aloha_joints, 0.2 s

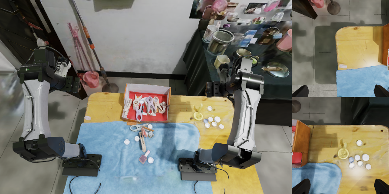R joints -13 77 99 -84 -6 -12, 279 -353 314, 47 0 -88, 1 -100 0, 92. L joints 12 77 99 -85 7 12, 275 351 312, 46 -2 -89, -2 -100 1, 92. Camera -174 -13 923, 55 0 -83, 3 -100 3
[0.205, 1.339, 1.723, -1.479, 0.124, 0.202, 1.00, -0.228, 1.343, 1.733, -1.471, -0.100, -0.211, 1.00]

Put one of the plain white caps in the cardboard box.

[0.205, 1.339, 1.723, -1.479, 0.124, 0.202, 1.00, -0.178, 1.324, 1.701, -1.465, -0.077, -0.188, 1.00]
